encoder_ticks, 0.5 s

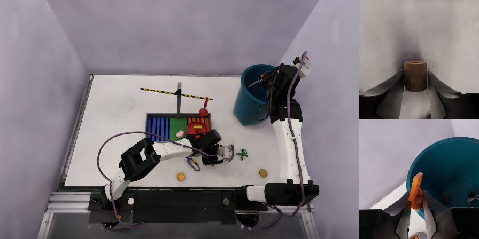R joints -2 81 92 -26 18 33, 431 -355 395, 91 -34 -24, -42 -79 -46, 15. L joints -64 124 87 -17 23 25, 191 -175 27, -9 -66 -74, -99 10 4, 32. Camera -116 20 987, 49 -2 -87, 0 -100 2
2026,2967,3093,1748,2251,2421,15,1324,3458,3040,1859,2311,2329,32

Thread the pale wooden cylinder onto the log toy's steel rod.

2111,2693,2677,2011,2037,2787,0,1373,3177,2974,1578,2273,2157,0
